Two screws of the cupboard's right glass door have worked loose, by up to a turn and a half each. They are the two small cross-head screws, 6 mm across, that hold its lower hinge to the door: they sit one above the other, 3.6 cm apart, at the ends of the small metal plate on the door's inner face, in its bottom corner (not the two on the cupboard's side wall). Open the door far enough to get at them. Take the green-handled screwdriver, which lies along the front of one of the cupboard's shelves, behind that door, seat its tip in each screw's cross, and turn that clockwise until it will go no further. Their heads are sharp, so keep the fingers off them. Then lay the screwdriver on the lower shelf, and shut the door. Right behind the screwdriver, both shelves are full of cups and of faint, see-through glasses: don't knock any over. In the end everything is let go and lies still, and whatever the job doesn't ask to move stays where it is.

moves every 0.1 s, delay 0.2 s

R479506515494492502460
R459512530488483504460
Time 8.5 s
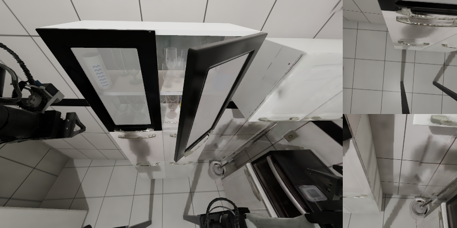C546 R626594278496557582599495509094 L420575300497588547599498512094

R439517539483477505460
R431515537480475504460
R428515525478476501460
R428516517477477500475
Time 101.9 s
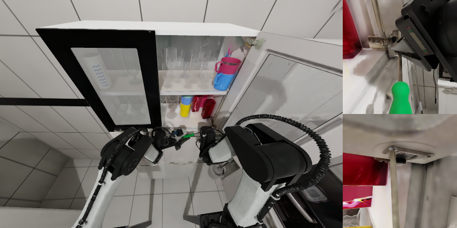C546 R562641350533538586515588455005 L531640336594505535534514407020

R493499499502502502500 L493498498497501499490
R495498501502502503500 L495497499497501499490
R497498501502502503500 L496497500497501499490
R497498502502501503500 L497497500497501500490
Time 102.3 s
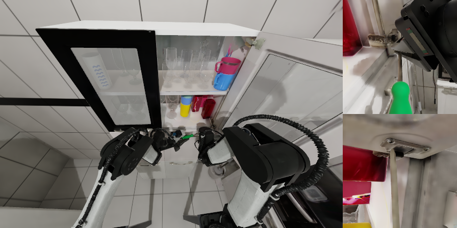C546 R560641349533538586516588455005 L530641335593505536535514407020

R497498502502501503500 L497497500497501499490
R498498502502501503500 L497497500497501500490
R498498502502501503500 L497497501497501500490
R499498502502501503500 L498497501497501500490
R499498502502501502500 L499497500
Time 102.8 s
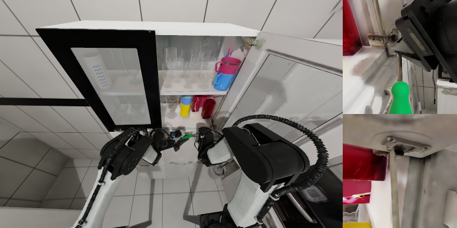C546 R560641349534538586516588455005 L530641335593505535535513407020

R500498502 L500497500
R501498502 L500498500
R501498502 L501498500
R501498502
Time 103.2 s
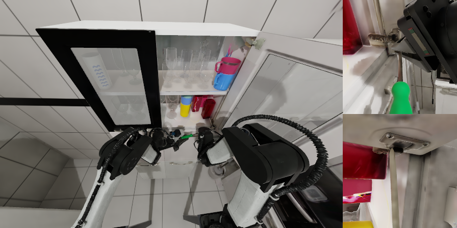C546 R559641349533538586514588455005 L529641335594505535534511407020

R501498502
R501498502
R501498502
R501498502
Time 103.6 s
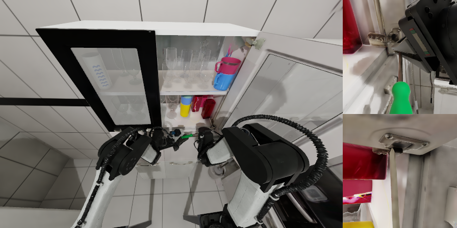C546 R559641349533538586514589455005 L529640335594506535534510407020

R500498502
R500498502
R500498502
R500498502
R500498502
R500498502
R500498502
R500499502
R500499502501500500495 L500500500501500500533
R500499501501500500495 L500500500501500500533
L500500500501500500525
R500507496497500500496
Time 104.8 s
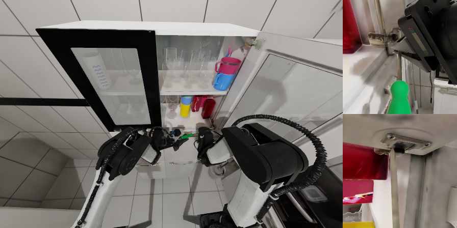C546 R559640350533536587513589457005 L529640335594506535534510406038

R500510494495499499496
R500510494495499499496
R500510494495499500496
R500510494495499500496 L483499495
R500510494495499500496 L466498490
R499508495496499500496 L449494484
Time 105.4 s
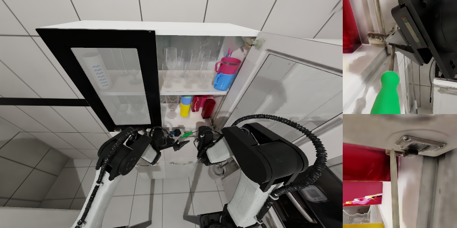C546 R559638351534534588513591460005 L529641335594507534534510406051

R499506496 L440484485505499498500
R487502494 L441472480507497498500
R475498493499500500496 L446466474508496499500
R469495500496503499496 L450461470508494500500
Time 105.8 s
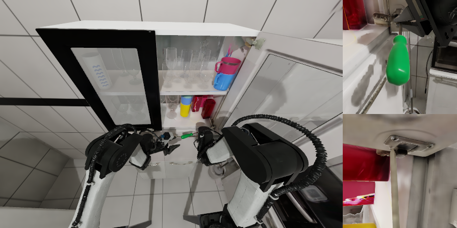C546 R559640349534537586514589456005 L512644330592511537537504407051

R472492508494507499496 L451460471508492501500
R483487524491513498496 L450462472507490503500
R489486532488516497496 L449465473505489504500
R492492532484517495496 L449470472502489504500
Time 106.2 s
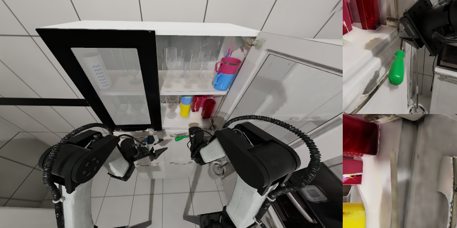C546 R549643349533544583515585449005 L494633320588511545545505411051

R494506526478517493496 L449478471499489505500
R496520518474516491496 L449485469495489505500
R497523513472516490496 L450488467493489505500
R500526505476513491496 L468500475491494503500
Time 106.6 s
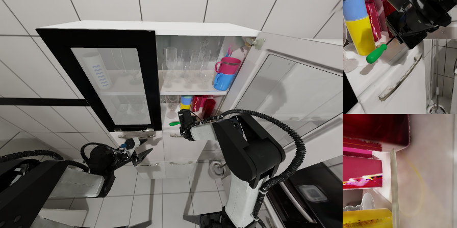C546 R543637365543551574507580441005 L476618311580509559558513420051

R502528499481511491496 L488514484489499501500
R506523489486508492496 L501527492486502500500
R507515488491505492496 L503525494488502500500
R506503491495503494496 L502517496492502500500
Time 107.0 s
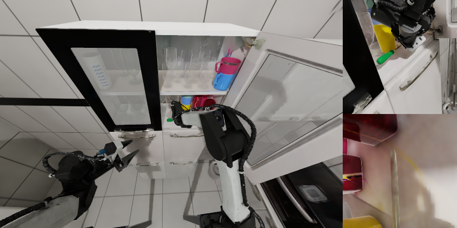C546 R540644372551563559502567426005 L464612306573511567565517426051

R504496497498503495496 L501513497494502500500
R503495498499502495496 L501510498496501500500
R503495499500502495496 L501505499
R502496499500501495496
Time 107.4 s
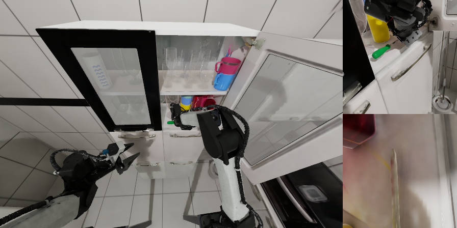C546 R541647369553565554501563422005 L465616305574516565564511424051

R501498500500501497496
hold
hold
hold
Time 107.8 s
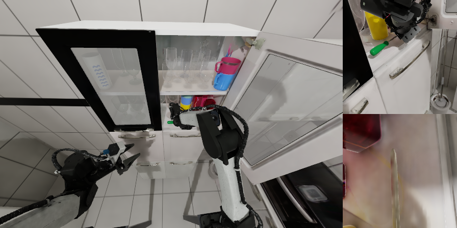C546 R541645369556563553502563423005 L465617304575517565564511424051

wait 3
R500503500
R500505500
R500507500
R500508499
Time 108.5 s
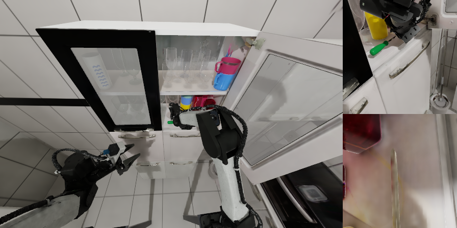C546 R541646369557563553503563422005 L465617304575517565564510424051

R500509500
R500509500
R500509500
R499509501
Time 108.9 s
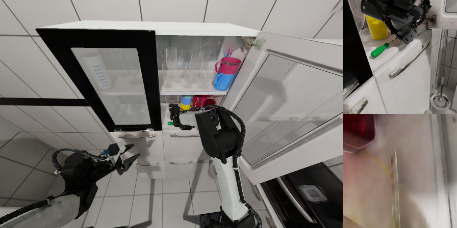C546 R542648369557563552503562421005 L465617304575517564564510424051

R499510501
R499512500
R500500500500500500496
R500500500
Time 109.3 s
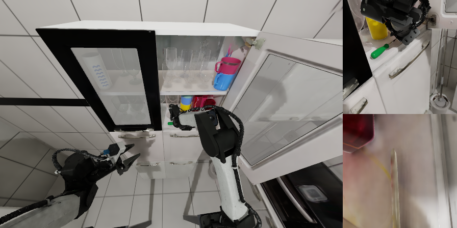C546 R542648369558562552503563422005 L465617304575517564564510424051

hold
hold
R499499501500500500514
R499498501500500500511
R500496499500500500508
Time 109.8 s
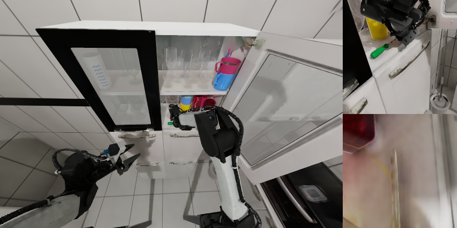C546 R542648370558562553503563422006 L465617304575517564564510424051

R501497494
R503490481495496497500
R506483468492492494500
R507476444486486488500
